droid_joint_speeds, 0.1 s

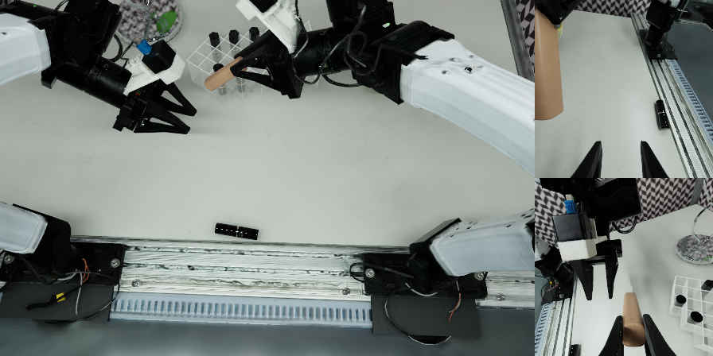R joints 34 79 56 -11 -44 -14, 253 5 220, 11 90 -41, 96 -20 -18, 19. L joints -16 83 54 -54 60 71, 200 95 152, -20 -85 -49, -98 13 17, 35. Camera -118 -41 699, 38 1 -92, 4 -100 1

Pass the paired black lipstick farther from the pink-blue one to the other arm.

[-0.02, 0.49, 0.81, -0.92, 0.45, -0.38, 0.94, -0.42, -0.50, -0.54, 0.49, -0.53, -0.50, 0.61]
